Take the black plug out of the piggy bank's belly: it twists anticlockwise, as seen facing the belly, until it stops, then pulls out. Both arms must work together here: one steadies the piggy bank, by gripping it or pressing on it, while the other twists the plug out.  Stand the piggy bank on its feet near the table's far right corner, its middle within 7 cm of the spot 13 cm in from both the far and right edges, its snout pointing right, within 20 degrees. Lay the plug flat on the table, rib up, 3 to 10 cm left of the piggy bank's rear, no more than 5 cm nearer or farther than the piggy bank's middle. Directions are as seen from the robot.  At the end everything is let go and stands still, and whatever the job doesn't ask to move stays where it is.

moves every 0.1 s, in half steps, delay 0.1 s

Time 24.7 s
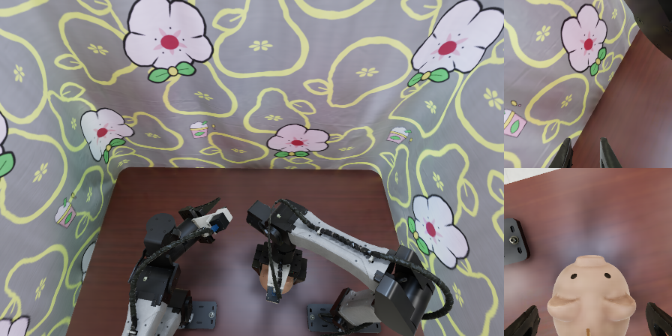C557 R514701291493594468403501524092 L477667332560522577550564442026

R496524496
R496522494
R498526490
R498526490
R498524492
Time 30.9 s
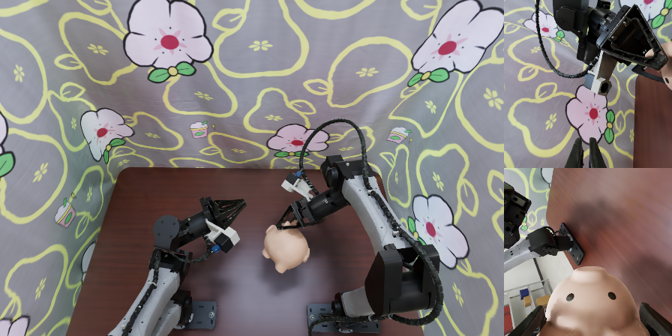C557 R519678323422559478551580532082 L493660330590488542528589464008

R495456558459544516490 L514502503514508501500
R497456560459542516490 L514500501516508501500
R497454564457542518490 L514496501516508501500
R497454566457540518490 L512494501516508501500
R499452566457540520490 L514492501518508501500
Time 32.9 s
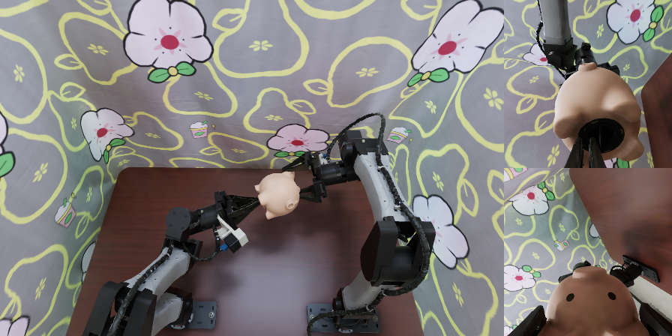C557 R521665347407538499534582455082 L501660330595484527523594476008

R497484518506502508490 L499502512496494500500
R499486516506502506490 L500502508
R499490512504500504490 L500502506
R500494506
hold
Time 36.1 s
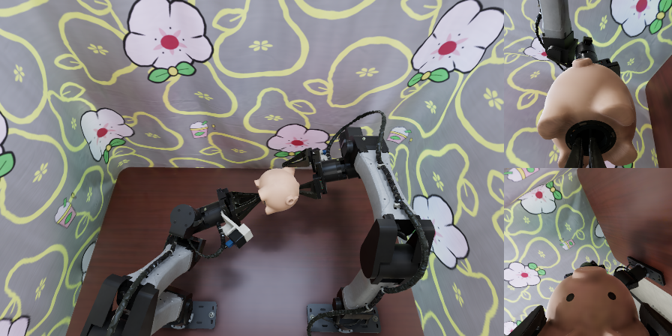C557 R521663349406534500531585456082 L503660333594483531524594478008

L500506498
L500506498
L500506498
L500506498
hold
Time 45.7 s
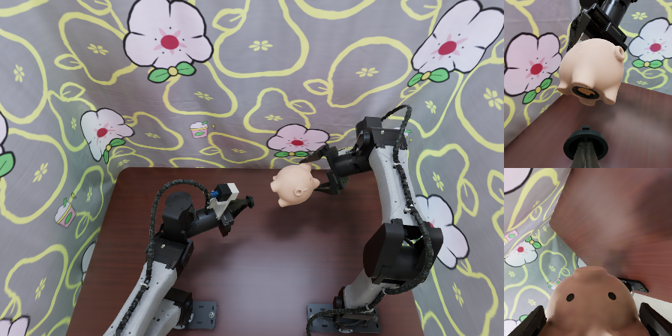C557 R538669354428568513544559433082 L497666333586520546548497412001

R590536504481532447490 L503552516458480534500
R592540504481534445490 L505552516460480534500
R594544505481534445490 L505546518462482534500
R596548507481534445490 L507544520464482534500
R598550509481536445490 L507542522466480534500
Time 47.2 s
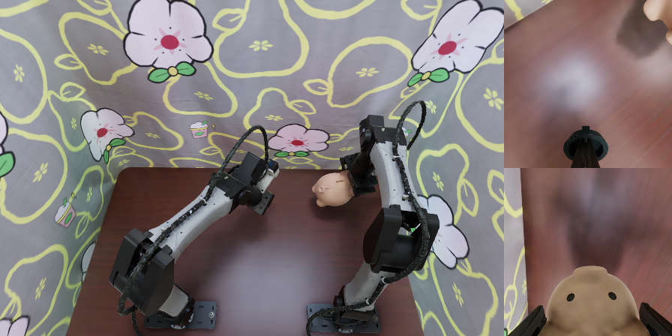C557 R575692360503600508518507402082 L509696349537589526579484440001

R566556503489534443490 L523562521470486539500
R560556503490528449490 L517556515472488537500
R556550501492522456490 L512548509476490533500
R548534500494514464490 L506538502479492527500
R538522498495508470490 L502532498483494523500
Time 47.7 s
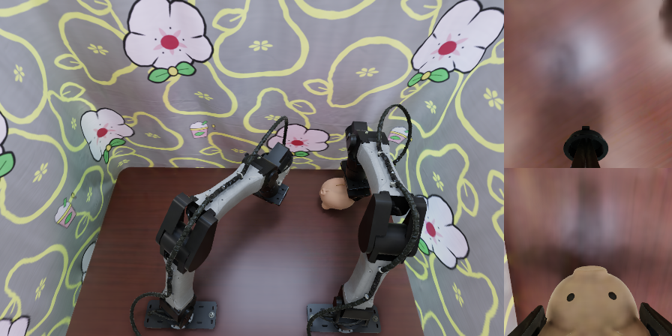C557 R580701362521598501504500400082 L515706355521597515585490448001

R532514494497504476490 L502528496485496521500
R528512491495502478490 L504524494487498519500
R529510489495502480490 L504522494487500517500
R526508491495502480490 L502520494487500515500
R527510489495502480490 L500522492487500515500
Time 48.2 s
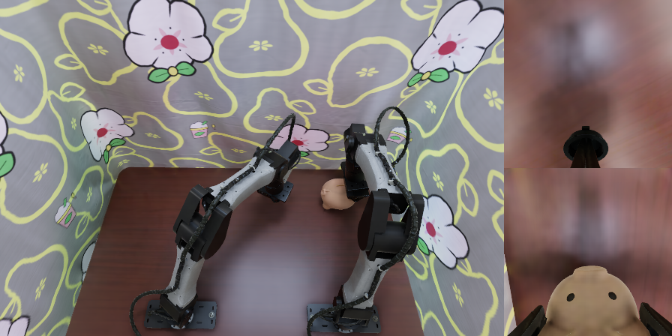C557 R581704363523597501501501400082 L517710358513599509587493451001

R527510487493500480490 L500522492489500515500
R527510487493500480490 L500518490489500515500
R527506489493500480490 L499514488491502514500
R527506489493500480490 L497510486494502510500
R527504487493500480490 L495508486494502510500
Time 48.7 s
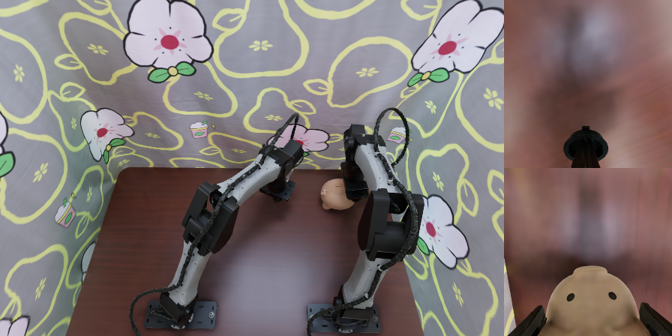C557 R581704363523597501501501400082 L518712359510599506588494452001

R527504487493500480490 L495508486496502510500
R525504489493500480490 L497508486496502510500
R522502493495500484490 L499508488496502508500
R516500495497500488490 L498506494
R512498497498500492490 L496502498
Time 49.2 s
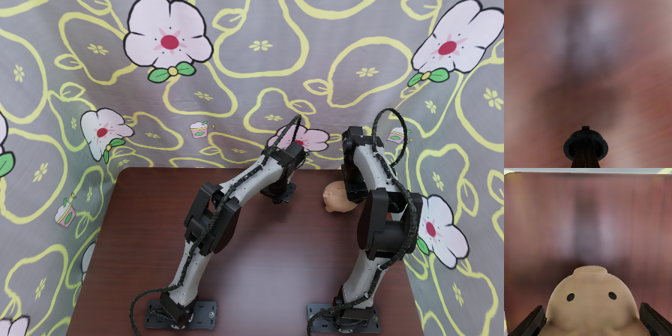C557 R583705361529596499501498400082 L518713357506600505587497452001

R508496498
R504496500
hold
hold
hold
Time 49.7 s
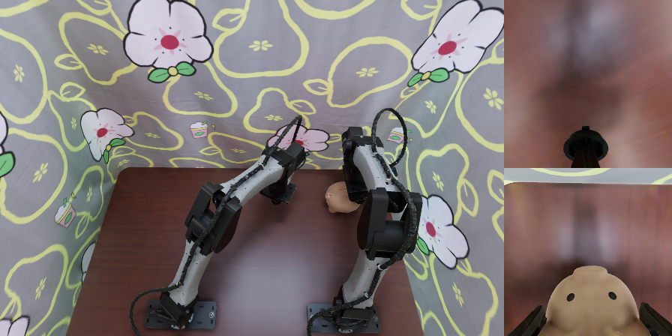C557 R584705361532595498501498400082 L517713357505600504587497452001

R498498500502500500514
R498498500502500500512
R498498500502500500510
R498498500
hold
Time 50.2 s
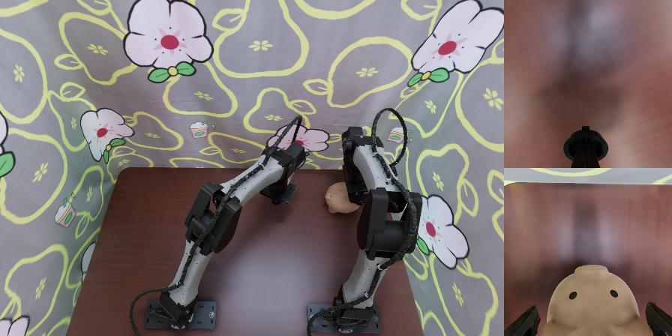C557 R584705361532595498501498400092 L517713357505600504587497452001

hold
R498468498
R500438498
R500424498
R503412482502500494500 L528500501
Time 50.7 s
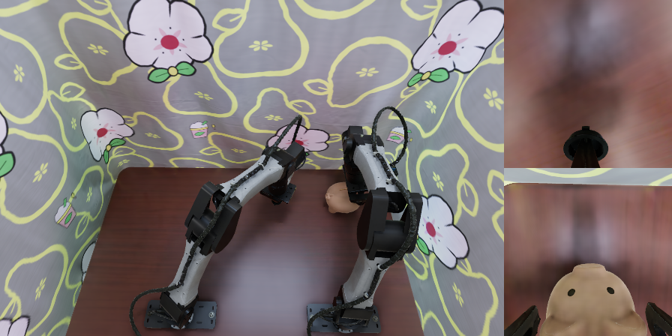C557 R584701362532595499501498400092 L517713357505600504587497452001

R504412456499500488500 L554500501
R504426450497500488500 L558502499
R507442436499502488500 L559512487
R512458422499502488500 L553518483494498506500
R512474422496502490500 L545516488494496506500
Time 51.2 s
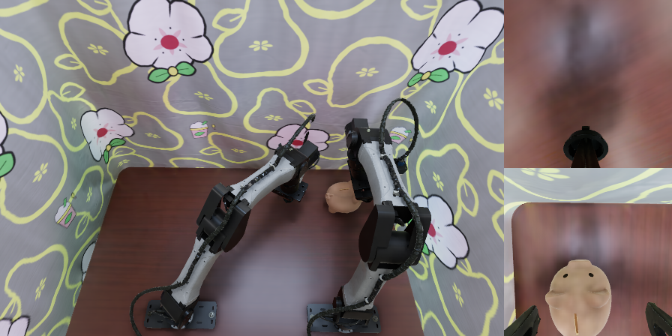C557 R585689353538592500501499400092 L530712358508599506587496450001

R512482420496502490500 L547524488496496506500
R512488422498500492500 L545530486494496506500
R512494426498500492500 L541532488496496506500
R513492439500500494500 L527540487496496506500
R512494455502500494500 L513540487494496508500
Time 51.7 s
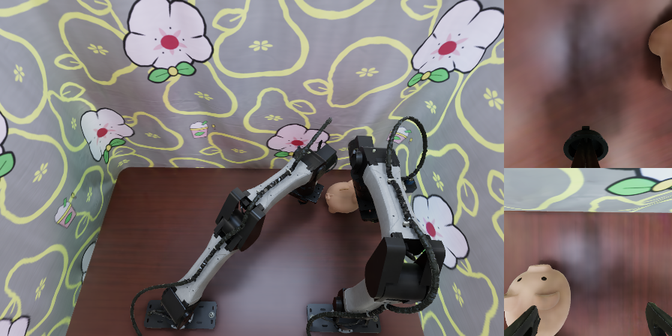C557 R585687337542591499501498400092 L541716358508599506587495450001

R512498461 L506538492496496506500
R512500467 L506536496
R511498473500500496500 L504532494
R509498478 L506528496
R509498482 L506530496
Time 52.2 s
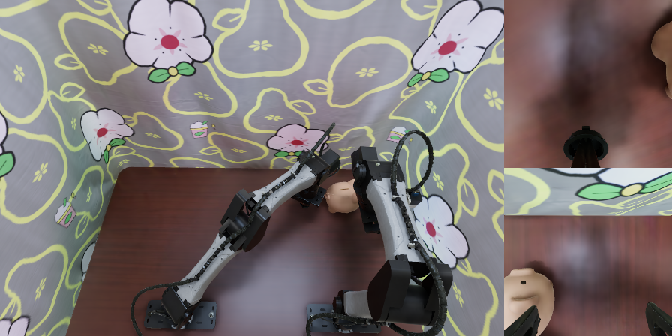C557 R586687330544590499500499400092 L542720357508600505587496451001

R509496488 L502534496
R508496494 L502536496
R508496496 L500534496
R506498498 L498532494
R506498496 L496528494
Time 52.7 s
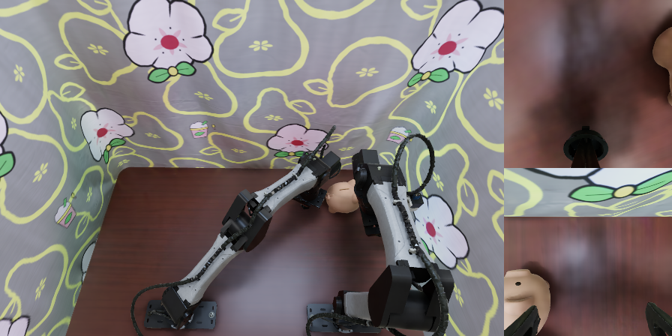C557 R587687329544590499500499400092 L543723357508600505587496452001

R506496498 L496522494
R506496498 L496522494
R504498498 L494522492498500506500
L494518494
L496514496
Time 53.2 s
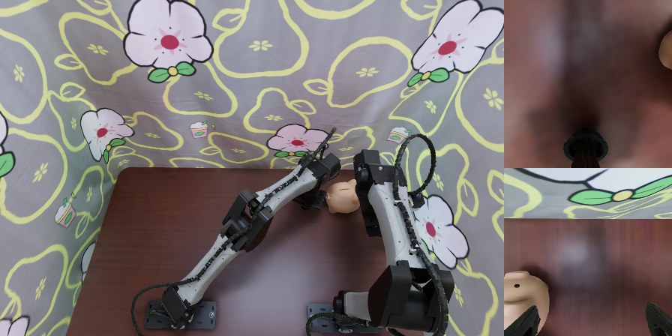C557 R587687329544590499501498400092 L543725357507600505587496452001

L496508498
hold
hold
hold
L498500500500500500514
L498500500500500500509
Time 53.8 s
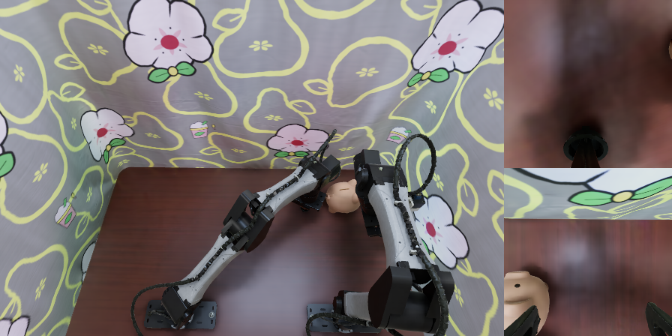C557 R587687329545590499501498400092 L543726357506600504587497452004

L500498500500500500505
hold
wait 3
L498482498
L500466498
L494434496500500498500
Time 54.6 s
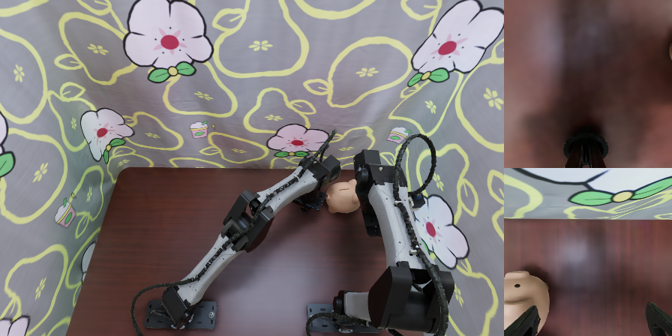C557 R587687329545590499501498400092 L543725356505600504587498452008

L492406496502500494500
L485382489504500492532
L481350487509500488532
L490360494511500487517
L498390500511502487500
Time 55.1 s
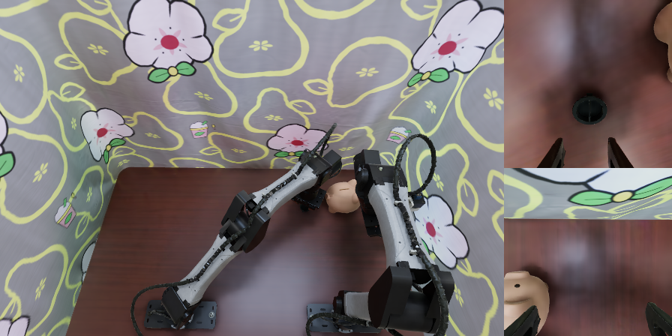C557 R587687329545590499501498400092 L540712354506600504587497452040

L500434500506502490500
L498464496
L500468498
L500468500504502494500
L502468500504502494500
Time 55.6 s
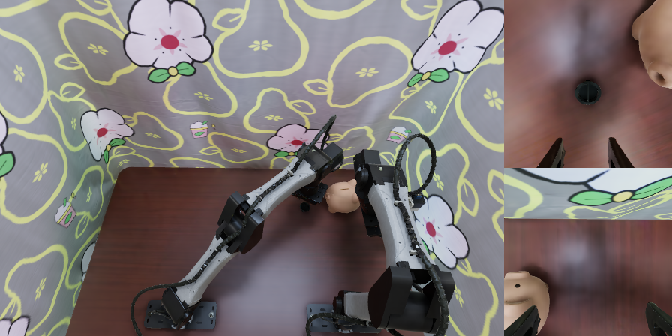C557 R587687329545590499501498400092 L540708354507600506587497452040

L504470502504500494500
L502478500
L504488500
L502494500
L502498502
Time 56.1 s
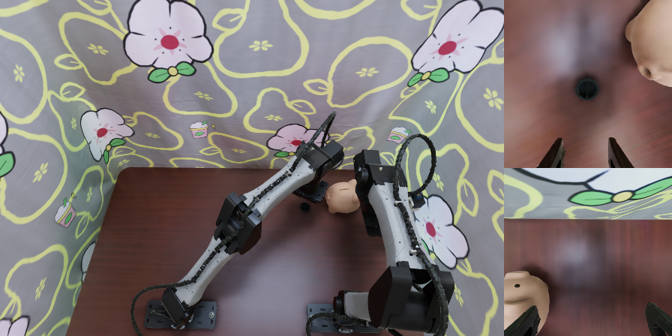C557 R587687329545590499501498400092 L540704354509599507587496451040

hold
hold
hold
L500504500
L500504500
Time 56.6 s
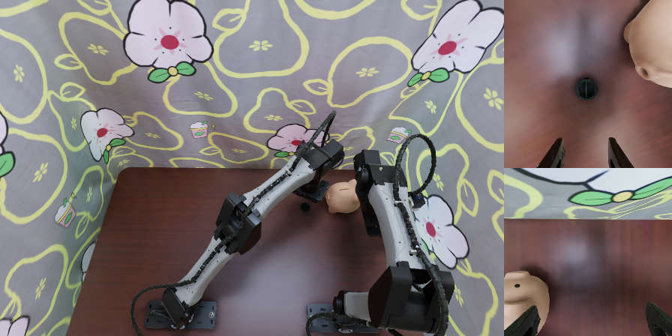C557 R587687329545590499501498400092 L540703355509599508587496451040

L500504500
L500504500
hold
L500504500
L500504500
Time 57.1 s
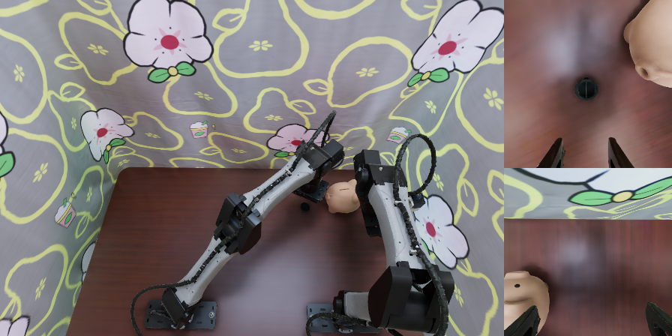C557 R587687329545590499501498400092 L540703355509599508587496451040

hold
hold
hold
hold
hold
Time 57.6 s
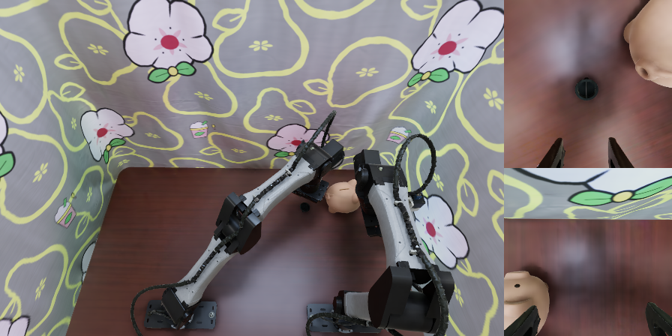C557 R587687329545590499501498400092 L540703355509599508587496451040

done
